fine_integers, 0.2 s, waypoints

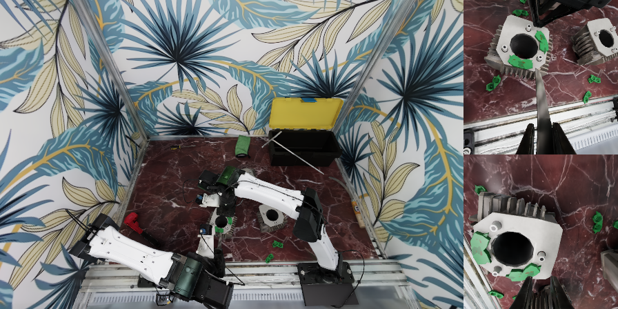R 207 76 137, 4 3 -100, 99 -13 3, 19. L 48 106 174, 57 -30 -76, -11 -95 30, 17. Camera -102 69 880, 62 -2 -78, -2 -100 1
20688,7593,13669,23607,20687,797,1909,4779,10589,17414,26800,-221,8788,1712

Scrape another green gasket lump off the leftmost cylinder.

21192,7776,13480,23530,21102,745,1966,6119,7940,16233,27925,534,9544,0
